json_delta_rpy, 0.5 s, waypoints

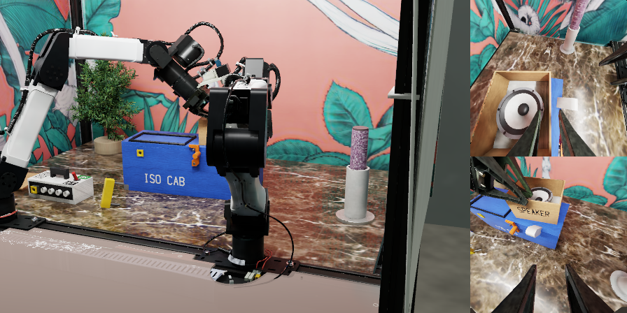R 250 -211 195, 74 34 -58, 42 -91 0, 41. L 356 -102 214, 16 -72 -67, -98 -22 0, 28. Camera -973 -642 518, 90 34 -27, 35 -94 0

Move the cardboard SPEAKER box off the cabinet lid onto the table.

{"right": {"position": {"x": -0.1, "y": 0.2, "z": 0.0}, "rotation": {"roll": -0.1, "pitch": 0.0, "yaw": 0.1}, "grip": 0.43}, "left": {"position": {"x": 2.8, "y": -8.6, "z": -11.1}, "rotation": {"roll": 0.2, "pitch": 0.1, "yaw": -0.4}}}
